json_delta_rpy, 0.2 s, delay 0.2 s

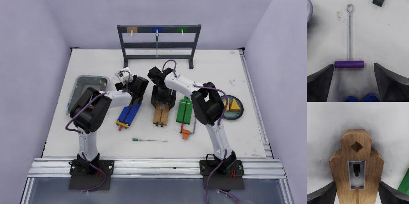R 316 -34 19, 7 -4 -100, -17 -98 3, 72. L 419 164 35, 76 43 -49, 50 -87 0, 71. Camera -148 8 966, 46 1 -89, 0 -100 -1

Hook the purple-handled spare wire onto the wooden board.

{"right": {"position": {"x": 0.0, "y": 0.0, "z": -0.6}, "grip": 0.36}, "left": {"position": {"x": -0.1, "y": -0.1, "z": -0.9}, "rotation": {"roll": 0.3, "pitch": 0.0, "yaw": 0.0}, "grip": 0.84}}
